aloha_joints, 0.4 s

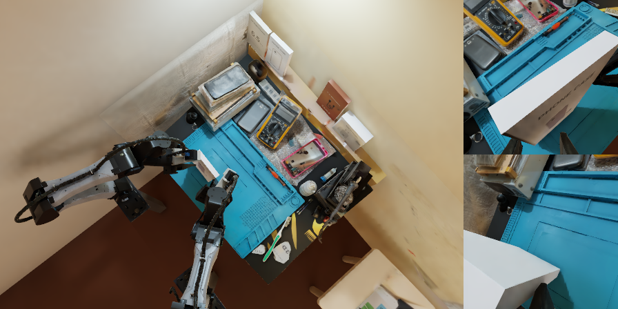R joints 41 79 44 -8 -10 28, 270 39 131, 44 60 -67, 41 -80 -45, 0. L joints -10 49 35 -30 17 23, 257 137 160, 63 -40 -67, -61 -79 -9, 35. Camera 205 -138 1392, 13 16 -98, 78 -62 0
[-0.166, 0.861, 0.607, -0.518, 0.299, 0.408, 0.37, 0.708, 1.377, 0.763, -0.132, -0.171, 0.490, 0.00]

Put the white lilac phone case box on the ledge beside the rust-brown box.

[-0.174, 0.870, 0.595, -0.533, 0.315, 0.410, 0.38, 0.711, 1.359, 0.772, -0.106, -0.180, 0.485, 0.00]
